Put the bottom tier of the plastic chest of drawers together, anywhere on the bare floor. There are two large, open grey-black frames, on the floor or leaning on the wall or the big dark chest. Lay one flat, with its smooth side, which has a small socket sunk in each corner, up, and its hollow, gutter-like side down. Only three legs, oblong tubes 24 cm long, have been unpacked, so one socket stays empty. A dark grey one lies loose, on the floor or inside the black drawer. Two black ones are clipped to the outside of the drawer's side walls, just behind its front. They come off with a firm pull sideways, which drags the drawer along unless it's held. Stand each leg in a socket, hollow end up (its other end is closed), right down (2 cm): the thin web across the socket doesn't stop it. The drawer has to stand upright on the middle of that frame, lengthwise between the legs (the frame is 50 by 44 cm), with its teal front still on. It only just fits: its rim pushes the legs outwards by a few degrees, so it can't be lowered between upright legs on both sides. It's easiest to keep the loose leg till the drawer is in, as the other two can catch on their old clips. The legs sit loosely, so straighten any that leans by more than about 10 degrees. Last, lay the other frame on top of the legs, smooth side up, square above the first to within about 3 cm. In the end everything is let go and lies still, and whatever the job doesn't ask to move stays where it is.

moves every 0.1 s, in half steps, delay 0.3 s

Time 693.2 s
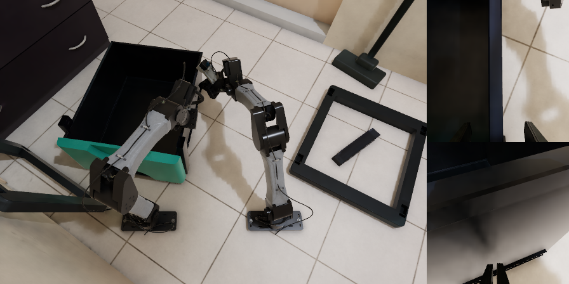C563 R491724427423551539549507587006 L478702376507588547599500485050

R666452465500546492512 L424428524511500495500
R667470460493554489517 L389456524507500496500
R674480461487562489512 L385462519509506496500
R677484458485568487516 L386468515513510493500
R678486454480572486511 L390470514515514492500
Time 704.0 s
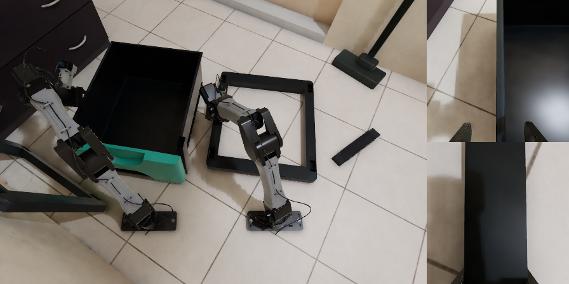C563 R509747408507588546599499486041 L381694396511575565599499484050

R496512491
R496512491
R496512491
R496512491500502498522
R496512491500502498522
R496510491498502499519
R500508490
R505506495
R505504495
R505486488
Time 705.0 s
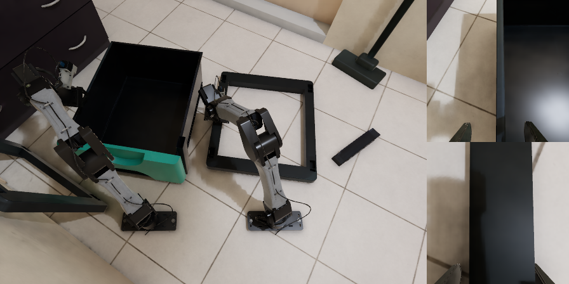C563 R508748408507588547599501485061 L381694396511575565599499484050

R504470481
R499436469
R495402462507500503500
R488362460512500505496
R486340460516502508500
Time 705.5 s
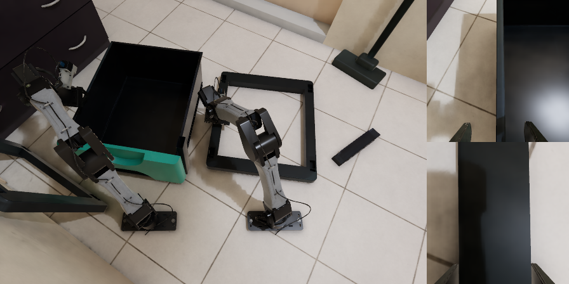C563 R509748402510591541599495485061 L381694396511575565599499484050

R481338461521502509493
R474336467525504510495
R465332473529504512494
R460326479536506512500
R450328479538508512500
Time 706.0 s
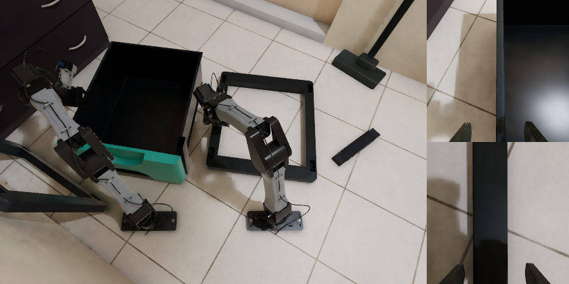C563 R507728391511590542599495486054 L381694396511575565599499484050

R443334477540508511500
R427354476537508508500
R416368475532508505500
R412400484528508504500
R417440489523508501500
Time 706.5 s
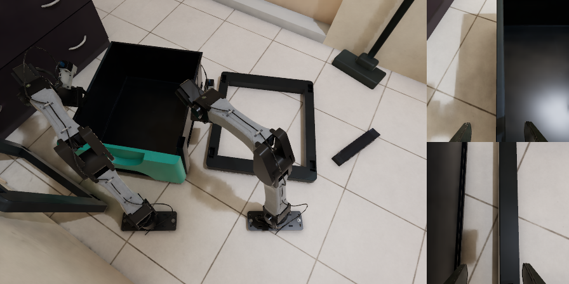C563 R495703382510583555599497486050 L381694396511575565599499484050

R441474495516508500500
R459486500515508503500
R482492504511508504500
R496496507509506504500
R500492508507504504500
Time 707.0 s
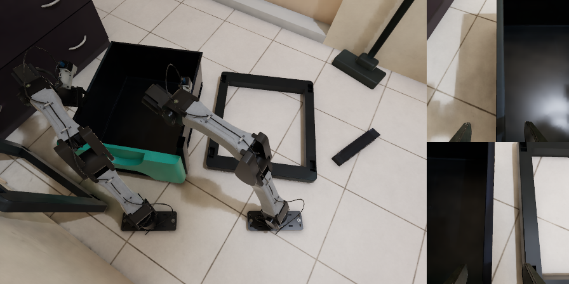C563 R478695377512577563599496485050 L381694396511575565599499484050

R504492507507502503500
R505488505505502503500
R505484503505502503500
R505480503505502503500
R505480503505500503500
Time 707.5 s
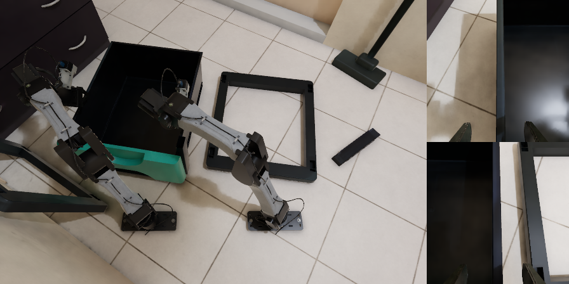C563 R478697378513576564599497483050 L381694396511575565599499484050

R503482503505500503500
R503482503
R502484501
R502484501
R502484501
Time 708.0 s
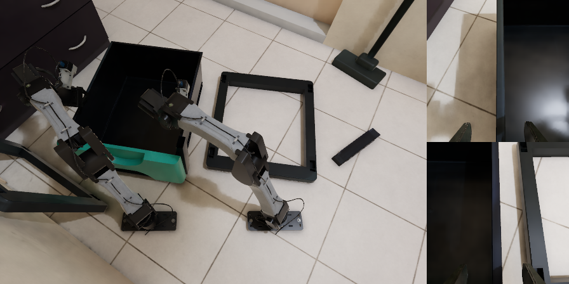C563 R478697378514575564598497483050 L381694396511575565599499484050

R502486501
R500492502
hold
hold
hold
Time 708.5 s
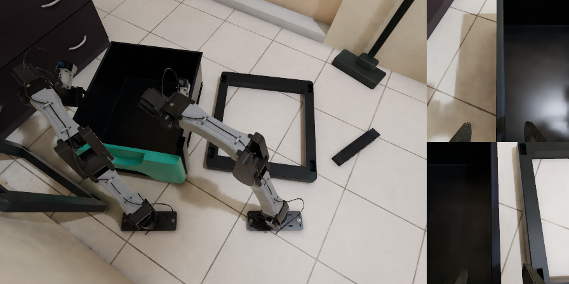C563 R478695378513575565598498483050 L381694396511575565599499484050

R500514502 L500514500
R499526502 L500528500
R504542499 L503542497
R507552496497500495500 L506554492497502495500
R508554498497500495500 L506556492497502495500
R510552498497500495500 L507556494
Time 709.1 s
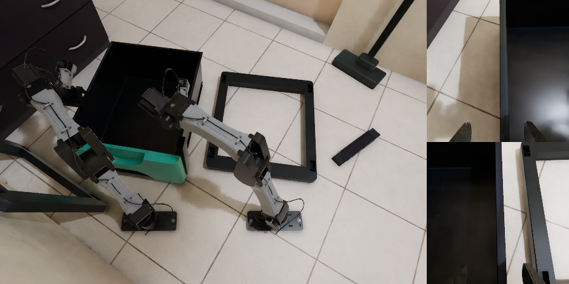C563 R477696379510574567599502483050 L380695397510574567599502484050

R509536496497500495500 L508538492
R511522495497500495500 L508524492
R510512498 L507512494
R510510498 L507510494
R510510498 L507512494
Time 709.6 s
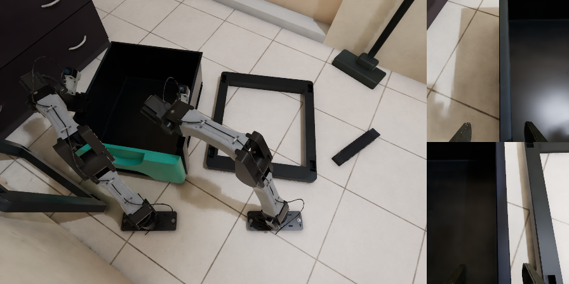C563 R477703379511574566599501483050 L381703397511574566599500484050

R510512498 L507512494
R508510498 L505510495
R504506499 L503506497
R502502501
hold
